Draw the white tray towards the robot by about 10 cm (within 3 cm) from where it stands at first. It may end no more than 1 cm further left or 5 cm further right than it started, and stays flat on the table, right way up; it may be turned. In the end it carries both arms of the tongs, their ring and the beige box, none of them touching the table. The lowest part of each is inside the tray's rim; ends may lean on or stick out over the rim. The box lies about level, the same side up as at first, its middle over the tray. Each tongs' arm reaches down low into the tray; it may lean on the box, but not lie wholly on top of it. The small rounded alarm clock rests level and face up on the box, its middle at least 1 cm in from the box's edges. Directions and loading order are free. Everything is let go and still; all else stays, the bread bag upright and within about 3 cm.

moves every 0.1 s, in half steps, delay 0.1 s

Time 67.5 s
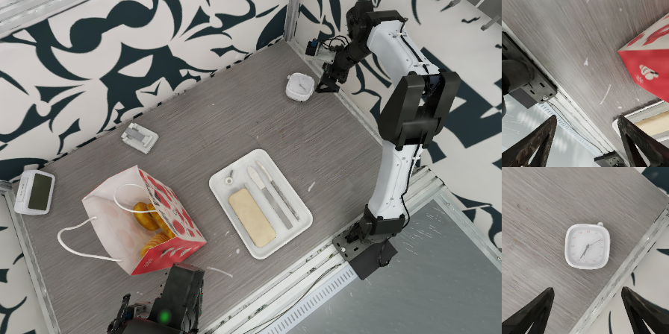C572 R558664380465592515532496595091 L467655216496600499501501600083

R497518491491500511500
R498518492492500509500
R498518492492500509500
R498518492490500508500
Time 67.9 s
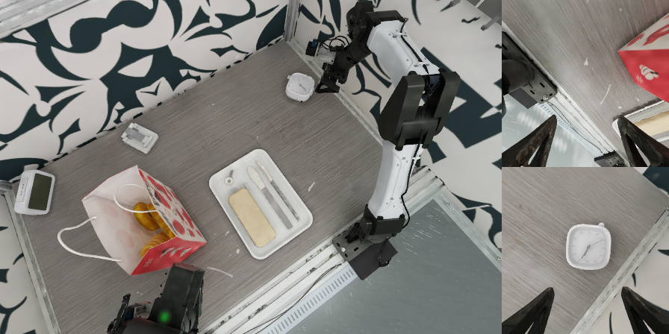C572 R558664380463592515531497595091 L467655216496600499501501600083

R500516493492500505500
R499510494
hold
R497494501
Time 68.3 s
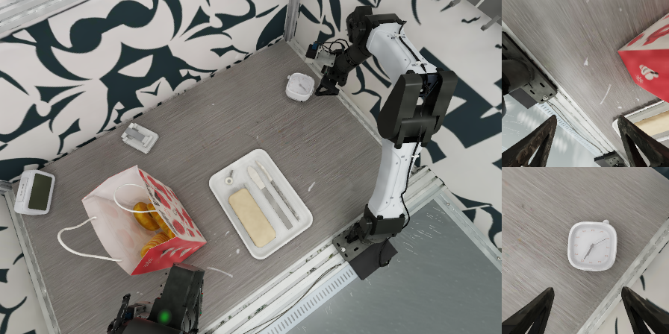C572 R558667379461591511532502595091 L467655216496600499501501600083

R499496502
R499496502
R499496502
R499496502
R499496502
R499496502
R499496502
R499496502
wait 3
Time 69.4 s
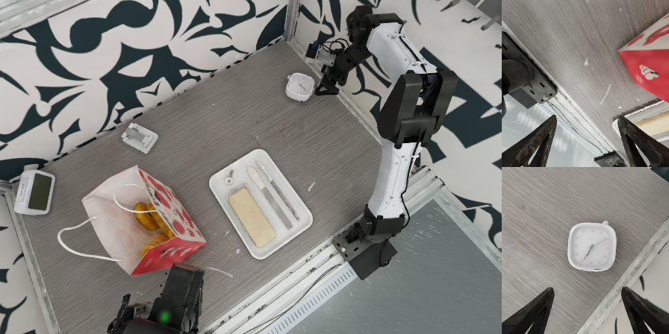C572 R558666379461591511532502595091 L467655216496600499501501600083

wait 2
R500510500
R499520502500504500500
R495542504500508500500
R493564507500510500500
R492572509500512500500
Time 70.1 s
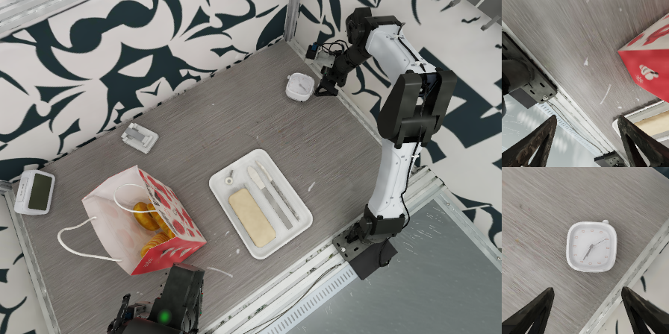C572 R558669379461591511533503594091 L467655216496600499501501600083

R488564516503512499500
R488558519503512499500
R491546513503510499500
R490542512501508498500
